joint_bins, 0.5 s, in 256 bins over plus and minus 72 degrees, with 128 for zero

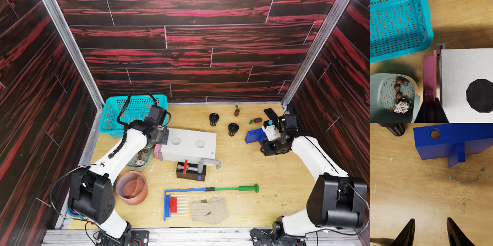R joints -6 86 64 -46 -7 -13, 340 -318 115, 37 8 -93, 16 -99 -2, 41. L joints -23 93 78 -46 -9 -10, 384 172 166, 52 -4 -86, -17 -98 -6, 10. Camera -117 52 882, 63 0 -78, -1 -100 -1

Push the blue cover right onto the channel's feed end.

120 150 137 137 124 118 108 128 128 128 128 128 128 0
